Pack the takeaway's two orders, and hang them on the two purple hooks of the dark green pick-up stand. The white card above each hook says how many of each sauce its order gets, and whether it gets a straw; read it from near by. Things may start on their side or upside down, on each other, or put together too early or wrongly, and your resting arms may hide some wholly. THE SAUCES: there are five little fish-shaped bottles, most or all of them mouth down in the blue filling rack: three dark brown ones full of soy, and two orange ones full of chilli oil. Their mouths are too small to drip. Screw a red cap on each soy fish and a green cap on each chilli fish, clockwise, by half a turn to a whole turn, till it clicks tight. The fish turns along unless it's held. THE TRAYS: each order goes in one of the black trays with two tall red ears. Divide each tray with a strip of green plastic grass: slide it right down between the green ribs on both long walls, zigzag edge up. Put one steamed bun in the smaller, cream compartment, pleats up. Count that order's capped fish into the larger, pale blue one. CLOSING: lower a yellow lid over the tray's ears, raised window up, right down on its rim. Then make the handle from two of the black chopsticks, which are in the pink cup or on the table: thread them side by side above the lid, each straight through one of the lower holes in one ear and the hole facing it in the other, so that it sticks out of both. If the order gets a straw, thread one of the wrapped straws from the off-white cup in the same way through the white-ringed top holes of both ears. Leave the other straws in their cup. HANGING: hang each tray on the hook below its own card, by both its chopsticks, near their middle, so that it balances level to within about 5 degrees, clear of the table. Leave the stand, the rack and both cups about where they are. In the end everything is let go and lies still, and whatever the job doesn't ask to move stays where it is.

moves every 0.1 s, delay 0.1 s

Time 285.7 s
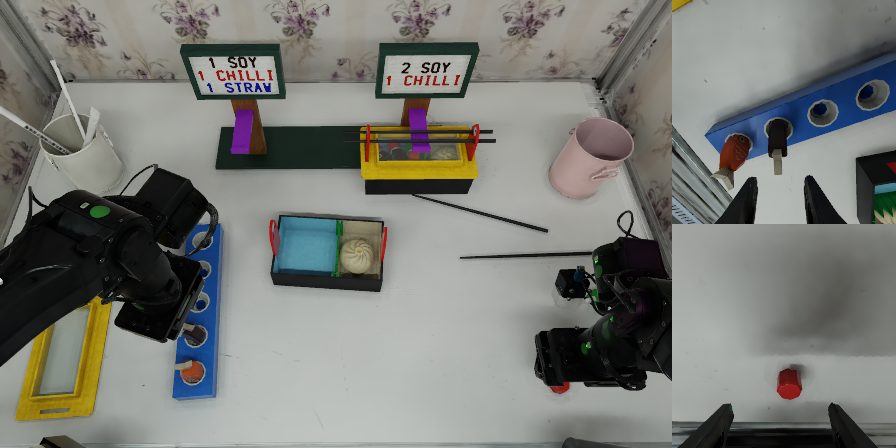C561 R579666284501600501600499500066 L447653300500600502531498595033

hold
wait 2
R502501498500505500495 L500506498500498500500
R503502496500509500495 L499512496500496500500
R504507494500513500494 L499521495500495501500
R504512492500514500494 L499526495499496501500
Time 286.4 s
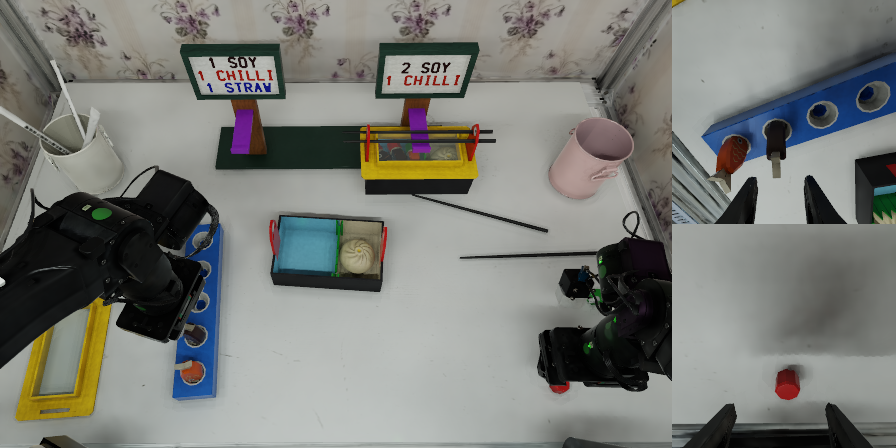C561 R580666284501600502600499495060 L447655300500600502529498596033

R503512493500513500494 L500522498
R502513497500509500494 L501519500
R501513500500506500494 L501518500
R501513501500504500494 L501518499
R500513501500503500494 L500516498
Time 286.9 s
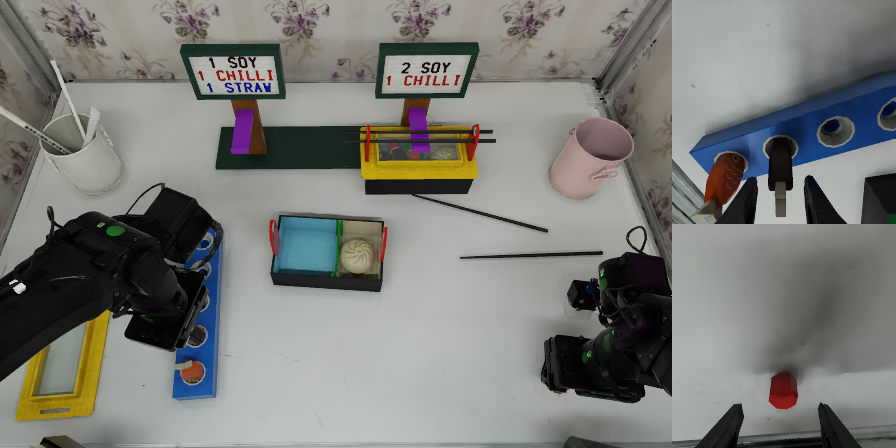C561 R581671282501600501599499485049 L447662300500600503527497596033

R500511501500502500494 L500515498
R500508501500502500494 L499512497
R500508500500502500494 L499512497
R500509500500502500494 L499513497
R500510499499502500495 L499512496
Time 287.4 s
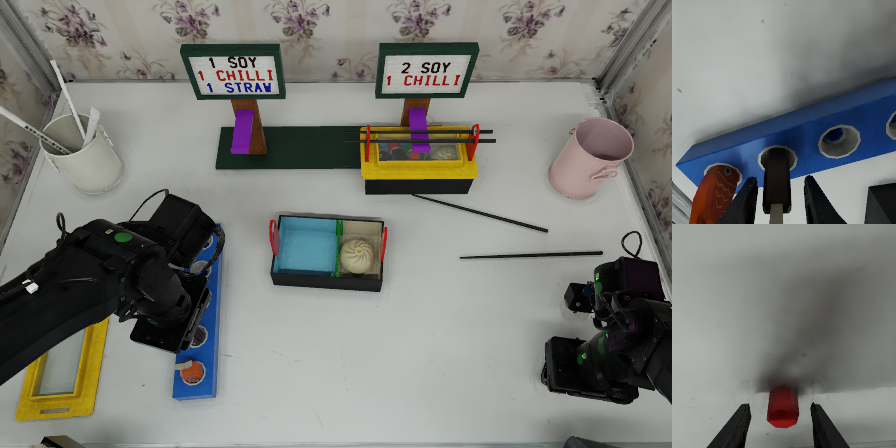C561 R581674282501600502599499485039 L447665300501600503527496596033

R500507499 L499510496
R500504500 L499507496
R500503499 L499506495
R500502498 L499506494
R500503498 L499506494
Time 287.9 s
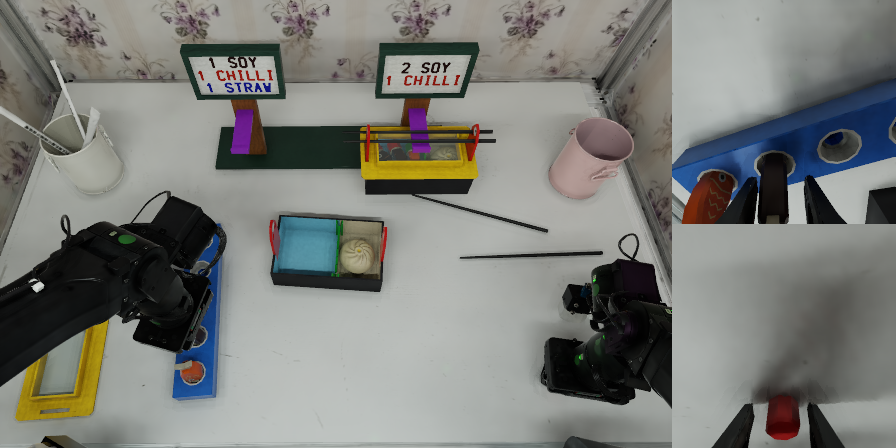C561 R581675282501600503599499484036 L447666301501600504527496596033

R500502498 L498505495
R500502498 L499503497
hold
hold
hold
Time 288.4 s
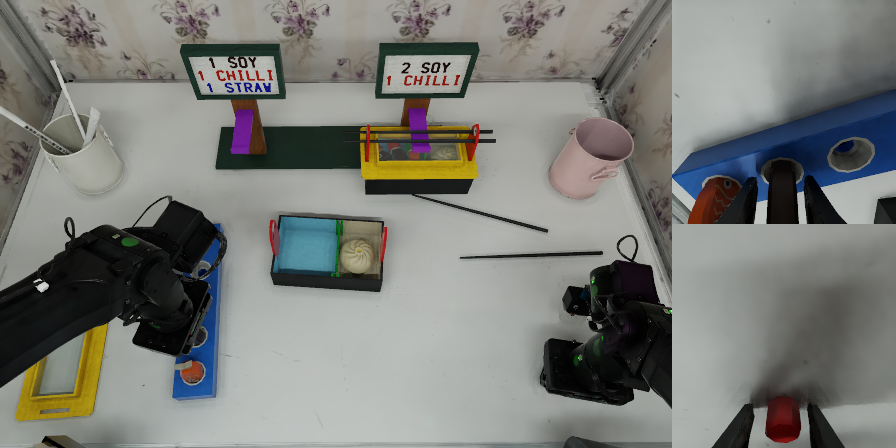C561 R581676282501600501599499483036 L447667299500600502526498597033

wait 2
R500500500500500500495 L500500500500500500495
R500500500500500500495 L500500500500500500495
R500500500500500500490 L500500500500500500490
R500500500500500500490 L500500500500500500490
R500500500500500500490 L500500500500500500490
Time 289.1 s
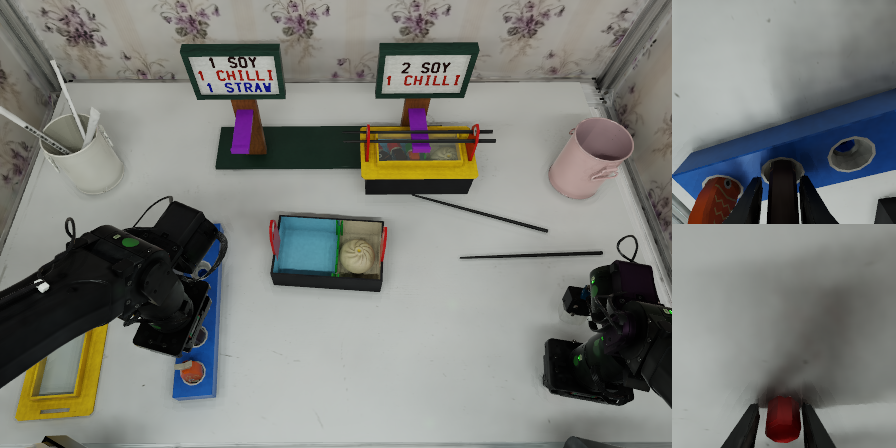C561 R581676282501600501599499483023 L447667299500600502526498596020

R500500500500500500490 L500500500500500500490
R500500500500500500490 L500500500500500500491
R500500500500500500490 L500500500500500500492
R500500500500500500495 L500500500500500500495
R500500500500500500495 L500500500500500500505
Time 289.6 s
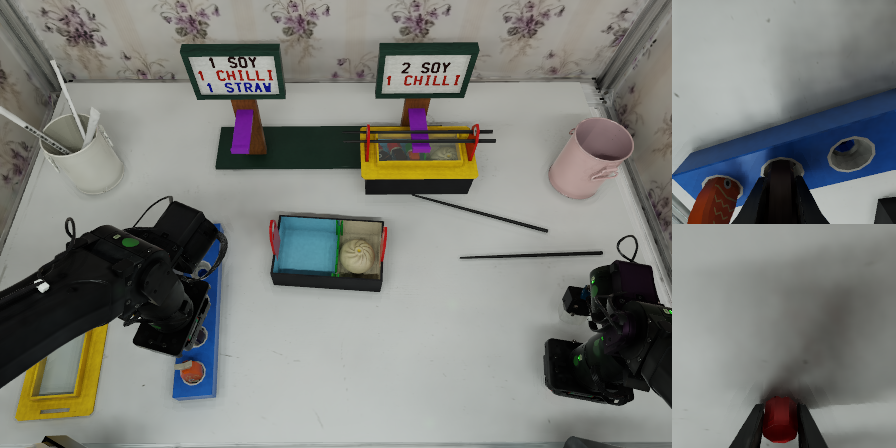C561 R581676282501600501599499483021 L447667299500600502526498596018

R499490501501499500495 L500490500
R497481502502499501505 L500480500
R479468514515493508500 L506469505505506492500
R462459526526487514500 L512459509509512484500
R441456535537478522500 L522459515518522473500
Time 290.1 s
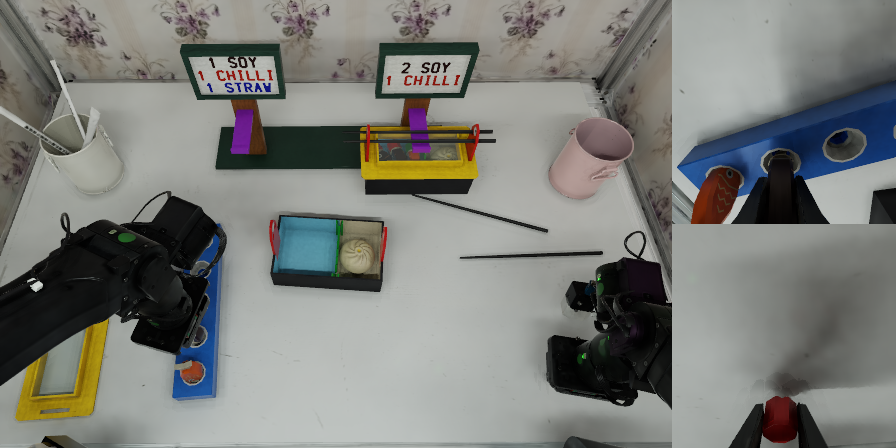C561 R578669285497599514599505487022 L448663300504600505530494595018

R430457540541472527500 L530463521524529466500
R424458544544467529500 L536468525531537463500
R421458546546462529500 L540471527537542463500
R420454548548458529500 L543468530544545465500
R419445552553455529500 L546461534552546466500
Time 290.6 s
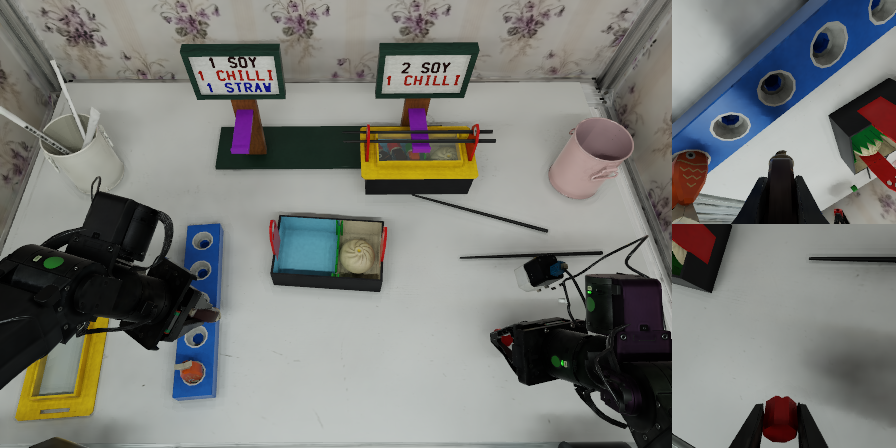C561 R552659298456575549589531533022 L456655305546586522549454574018

R419439553557452528500 L546455536559546469500
R418434551560450527500 L545451536565546471500
R418428549564448527500 L542447536571545474500
R416422547569445528500 L540447535574543476500
R415418545572444527500 L538445532579541478500
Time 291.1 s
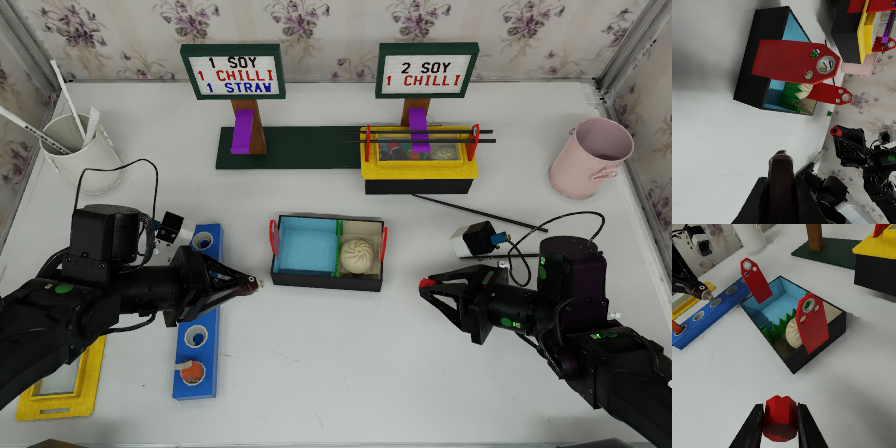C561 R527652314416536540550528582022 L470650314583547529547412508018

R415414542574443527500 L536442530583540480500
R429429525562455521500 L534440527588539482500
R449446504546470515500 L534439523591538484500
R475464488529484509500 L534439518584532486500
R486478491518491506500 L534442511576527488500
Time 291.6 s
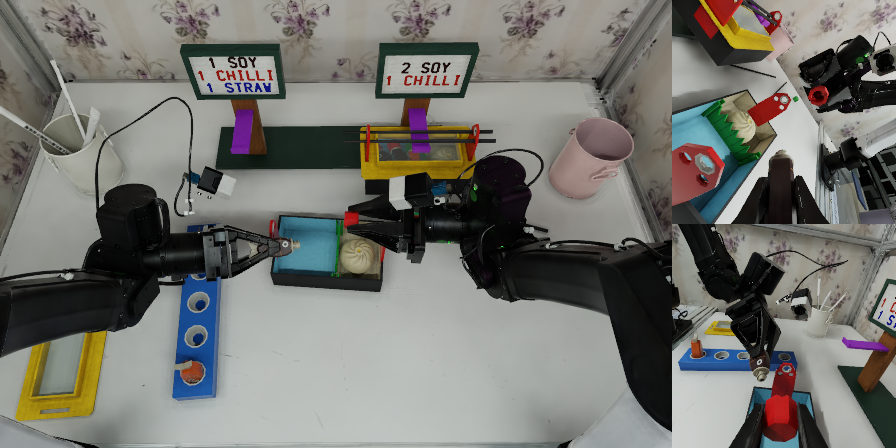C561 R503634327400501505504480598022 L482642326599510514517430430018

R493488496511495504500 L527453500555519492500
R495492499508497503500 L520465497538512494500
R495492499507498502500 L510476495524507496500
R495492500506498502500 L505482497517505497500
R495493500505498501500 L502485499514503497500
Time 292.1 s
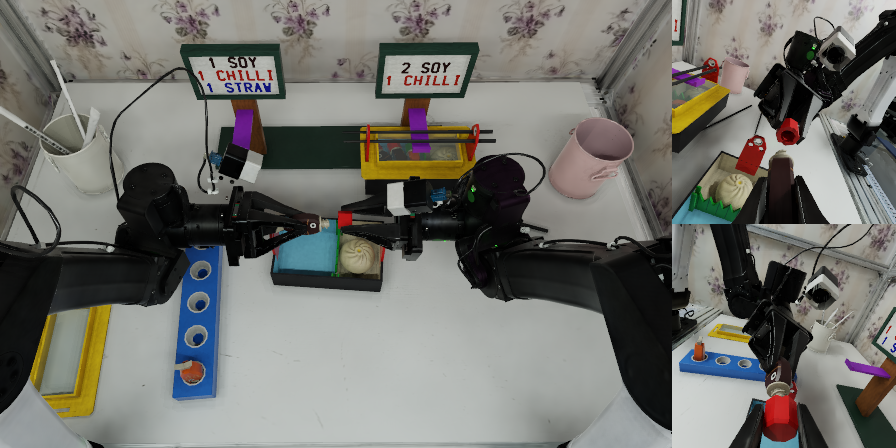C561 R502632326400499502502474597022 L489634326600500502502461408018

R496494500504498501500 L501486500512503498500
R498497500503499501500 L501486500512503498500
L501487500511503498500
L501488500509503498500
L500492499506502499500
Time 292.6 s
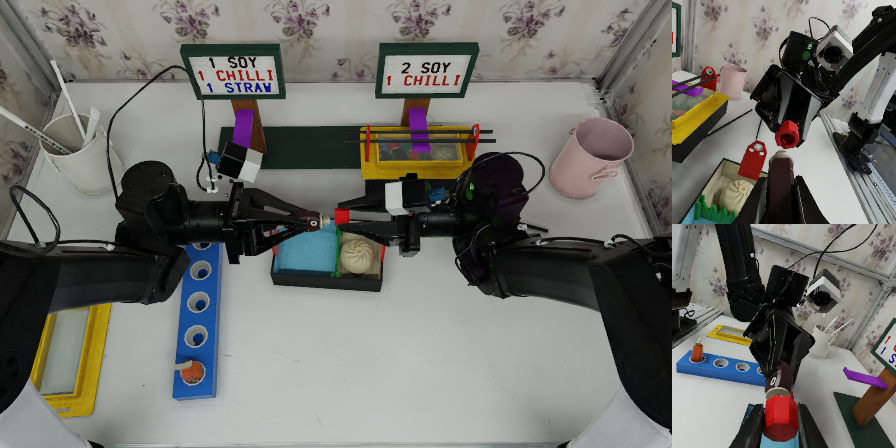C561 R501631326400498501501470596022 L490632326600499500500468405018

L500496499503501499500
hold
hold
hold
L500502501
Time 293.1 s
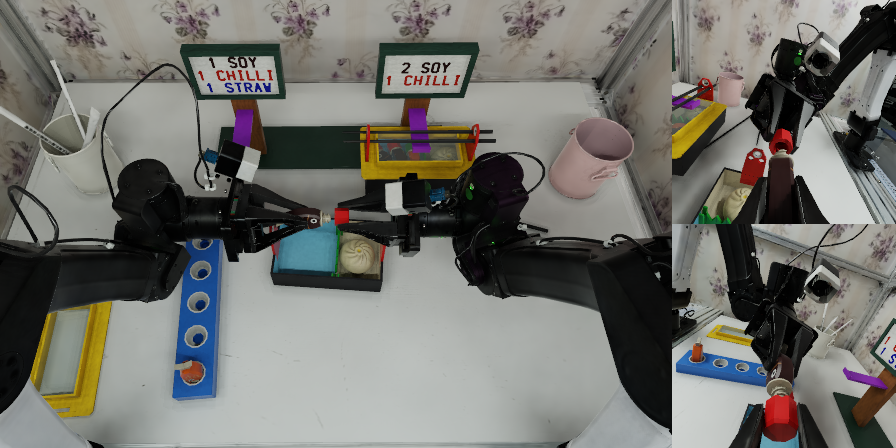C561 R501631326400498501501470595022 L490630326600498499498472404018

L500502501
L500502501
hold
hold
hold
hold
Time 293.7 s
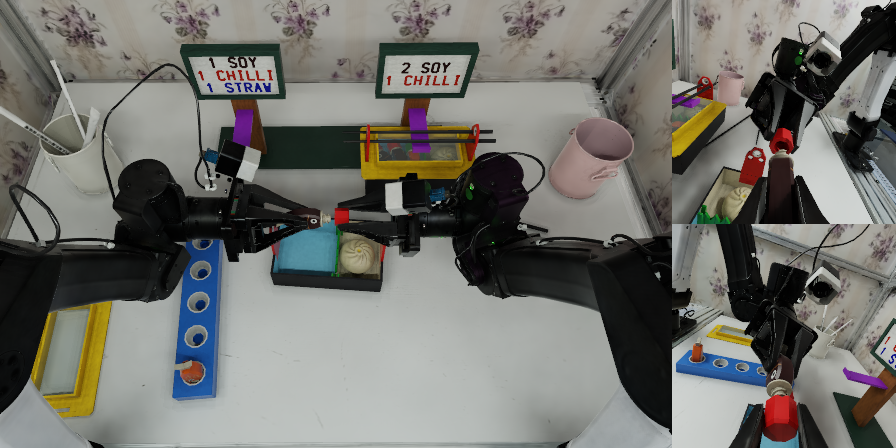C561 R501631326400498501501470595022 L490631326600498499498471404018

R500502499
R500503499500500499500
R500503499
R500503499
R500503499
R500502499
R500502499
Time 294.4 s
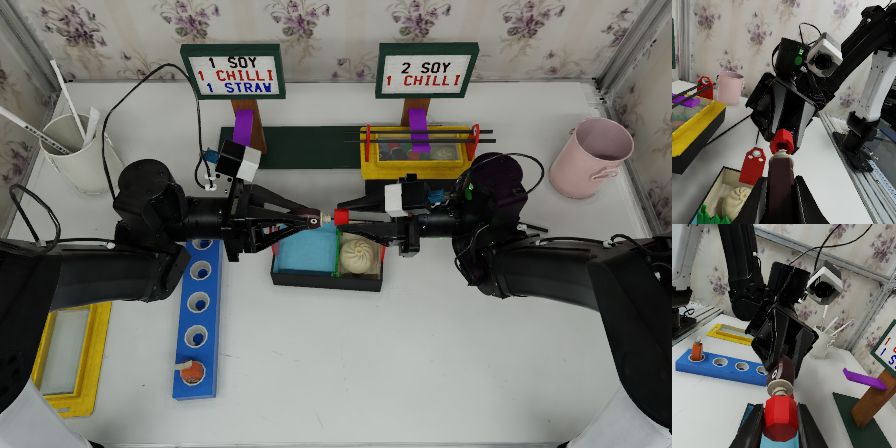C561 R501631326400498500501469595022 L490631326600498499498471404018

hold
hold
hold
hold
hold
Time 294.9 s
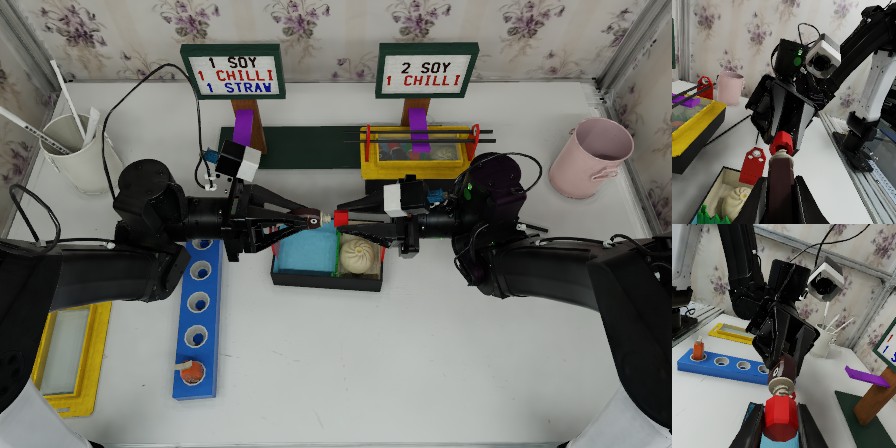C561 R501632326400499500500471596022 L490631326600498499498471404018

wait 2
R498499499 L502501500
R495499499 L504500500
R493498500505500500500 L505500500487501500500
R492498501510500500500 L506499501475500500500
R494498502528501501500 L504499502456500500500
R494497502545500501500 L504498503442501500500
R494496501561499502500 L504497503431501499500
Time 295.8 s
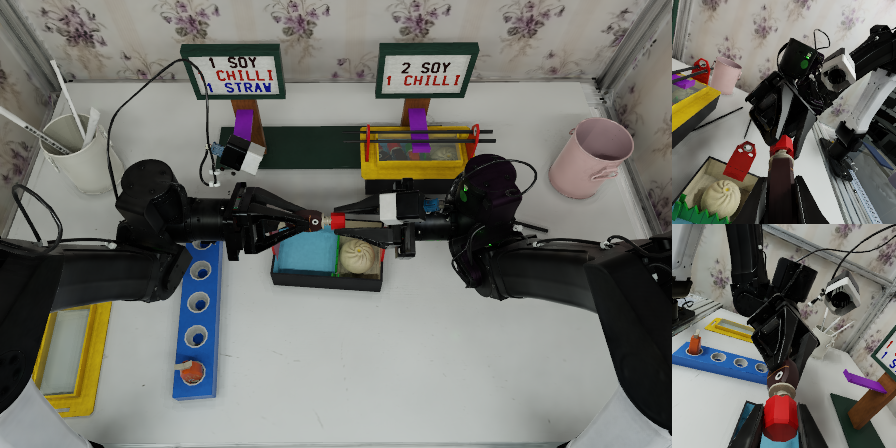C561 R500633326400500500500454589022 L490631326600498499498440420018

R495496501571499502500 L504496503426501499500
R495496501576499502500 L504496503424501499500
R496496502579499503500 L503496502422501499500
R496495502578499503500 L503496503434501499500
R496495502577499502500 L504496502446501499500
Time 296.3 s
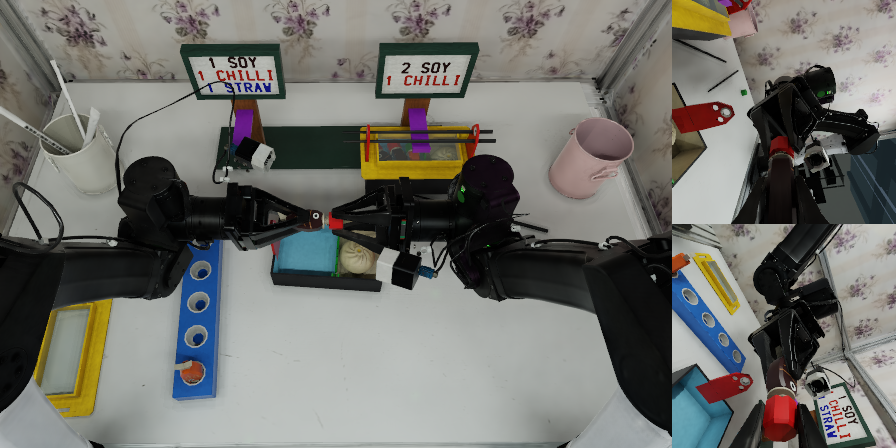C561 R499633326400500499500403523022 L490632327600499500499400497018

R496495501551499502500 L504496501483501499500
R496495501525499501500 L504495500515500500500
R496494501487499501500 L505494500546500500500
R496494500459499500500 L505494499565500500500
R496494500439499500500 L505494499576500500500
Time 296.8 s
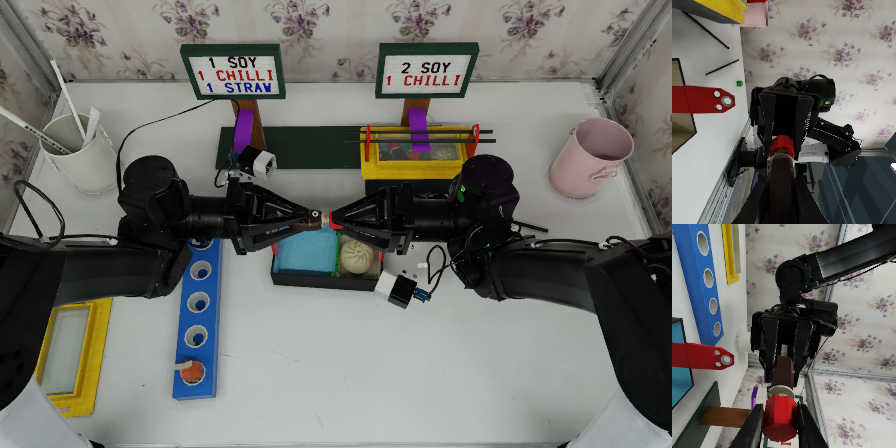C561 R500633327400501500499400501022 L490632328600499500499401488018

R496494500429499500500 L504494498581499500500
R496494500423499500500 L504494498584499500500
R496494500421499500500 L504494498586499500500
R496494500419499500500 L503495498587499500500
R496495500418499500500 L503496497588498500500
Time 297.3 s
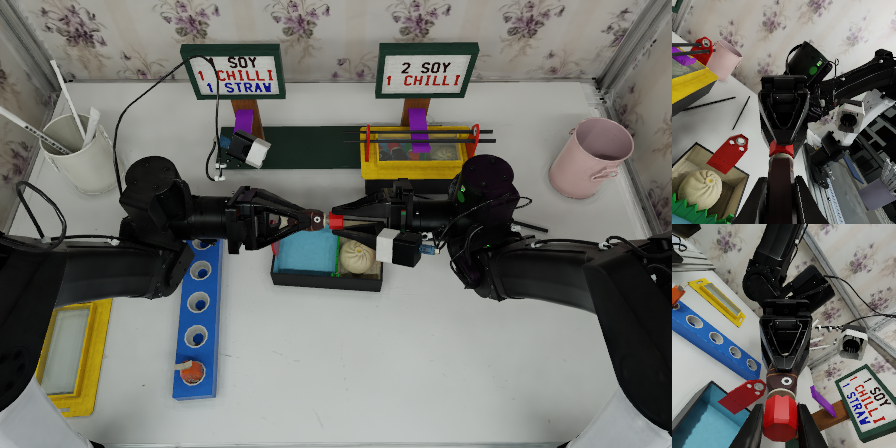C561 R499633326400500501501438578022 L491632327600499498497451413018

R496495500418499500500 L502497497588498500500
R496495500418499500500 L502497498588498500500
R496495500418499500500 L501498499587498500500
R496496501418499500500 L501499500586498500500
R496496500418499499500 L501499500586498499500
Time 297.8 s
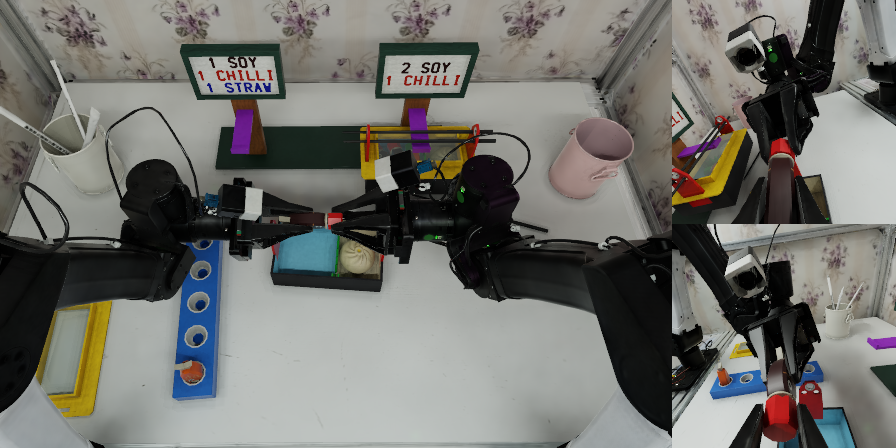C561 R499632326400500503503532595022 L491632325600500496497547412018

R497497500417499499500 L501500501586498499500
R497497500419498499500 L500500501579497499500
R497496499420498500500 L500500501572497500500
R497496498430498500500 L500499501557498500500
R497496498442497500500 L500499502543498499500
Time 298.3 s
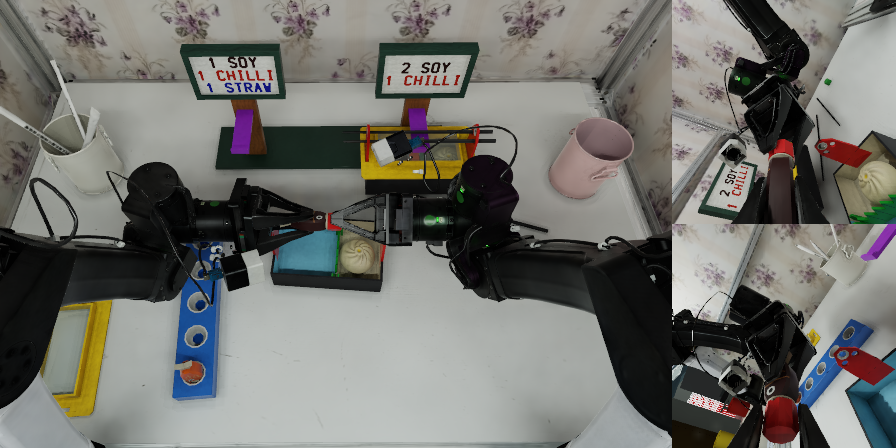C561 R499632327400502505503594535022 L492634325600501495498597475018

R497496497462497500500 L500499503526497499500
R497496498474497501500 L500499504519497499500
R497497498482497501500 L500499504516497499500
R497497498487497501500 L500500505513496499500
R497497498490497501500 L500500505511496499500
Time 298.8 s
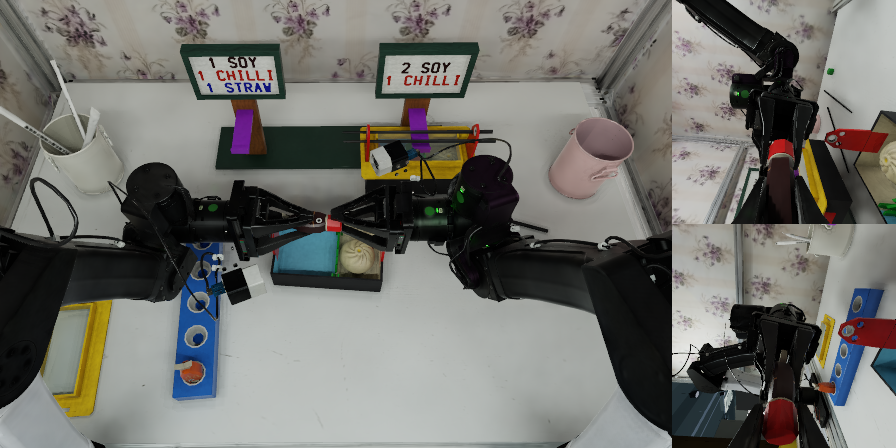C561 R499631327400502504502600509023 L492633325600501495499599490018

R497497498492497500500 L500500505509497500500
R497497498494497500500 L500500504506497500500
R497496498497497500500 L500500504503497500500
R497497498 L501500504499497500500
R497497497 L501501503497498500500
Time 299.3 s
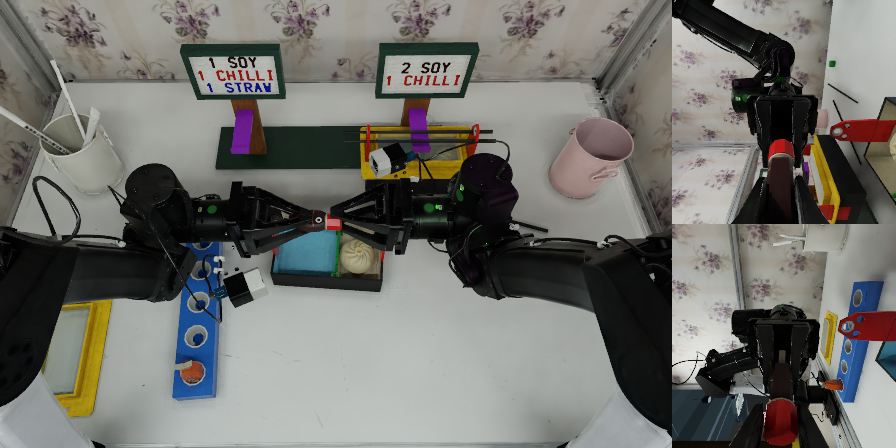C561 R499631328400502504502600501022 L491633326600500496500600502018

R498498496502498501500 L501501502496498500500
R498498495503498501500 L501502501495499500500
R498498495503498501500 L501502501495499500500
R498498495504498501500 L501501501496499500500
R498498495504498501500 L501501501496499500500
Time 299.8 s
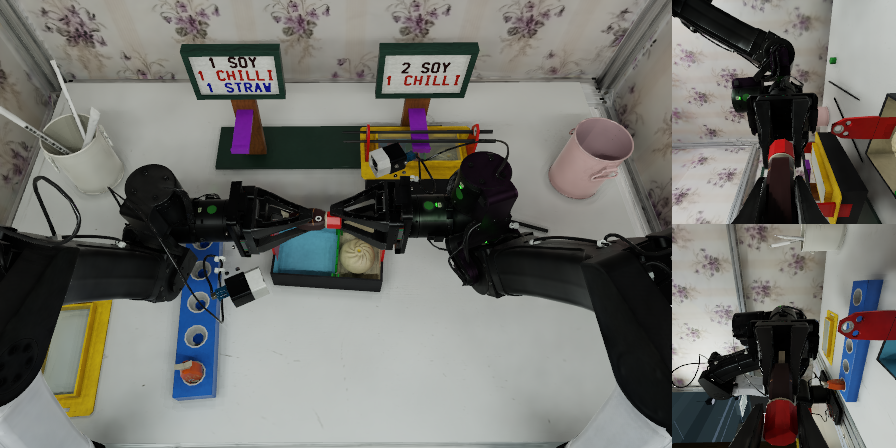C561 R499631328400502504502600499022 L491633326600500497500600502018

R498498495504498501500 L501501501496499501500
R498498495504498501500 L501502501496500501500
R498498495503498501500 L501502501496500501500
R498498495503498501500 L501501501497500501500
R498498495503498500500 L501501501497500501500
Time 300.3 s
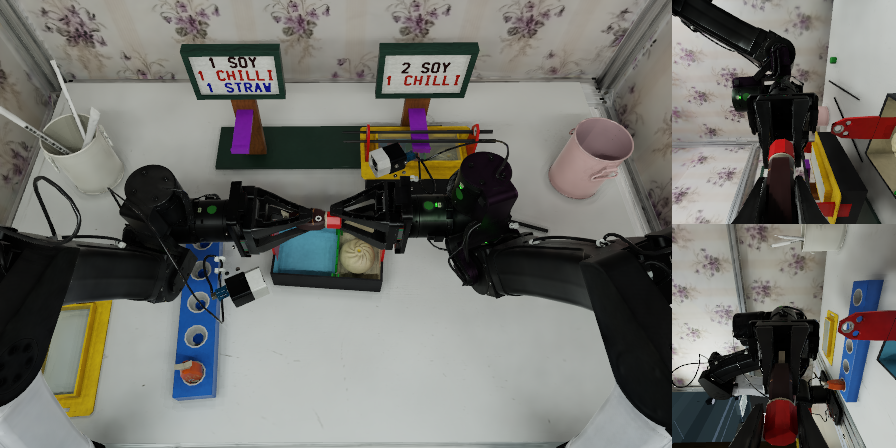C561 R499631328400502504502600499022 L491633326600500497500600501018

R498498495504498500516 L501501501497500501500
R498498495504498500516 L501501501497500500500
R499498497503499500511
R507498512503506500500 L499499494499504500500
R509499516502508500500 L498498492500505500500
